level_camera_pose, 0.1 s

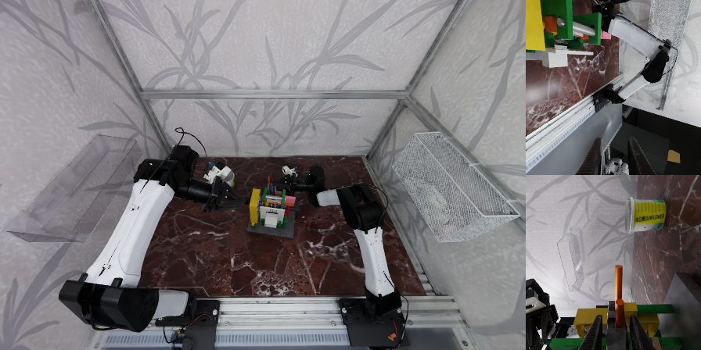R 57 684 511, -100 1 3, 1 100 -2, 26. L -69 469 286, 87 49 0, 49 -87 0, 23. Camera 800, 0 77 64, 100 0 0
R514671378400501503501600498026 L483617322587549500549413500023

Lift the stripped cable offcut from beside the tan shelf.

R514671378400501503501600498005 L483617322587549500549413500022
